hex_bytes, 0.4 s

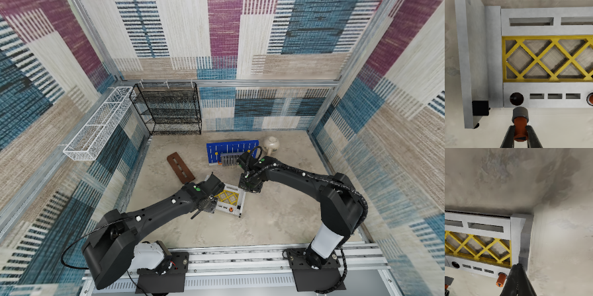R 102 724 328, -20 98 7, 94 21 -27, 0. L -80 731 258, 5 97 25, 96 3 -29, 13. Camera 799, -1 77 63, 100 1 0

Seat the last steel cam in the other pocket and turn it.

800800800800800800FF37DC7D08728017FE804FFF
